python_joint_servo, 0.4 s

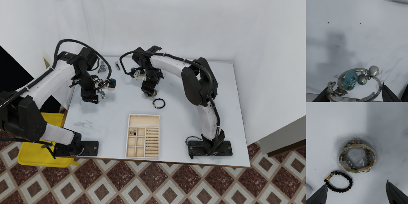R joints 42 121 97 -67 2 -25, 299 -43 68, 2 -2 -100, 93 -38 2, 78. L joints -19 81 64 -71 6 65, 221 218 133, 0 -10 -99, -99 -12 1, 68. Camera -196 -45 872, 46 0 -89, 0 -100 0
right.servo_j([0.735, 2.109, 1.687, -1.163, 0.035, -0.443])
right.gripper.move(0.078)
left.servo_j([-0.328, 1.409, 1.110, -1.242, 0.104, 1.126])
left.gripper.move(0.068)

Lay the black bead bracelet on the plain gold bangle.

right.servo_j([0.732, 2.028, 1.607, -1.169, 0.032, -0.036])
right.gripper.move(0.068)
left.gripper.move(0.063)
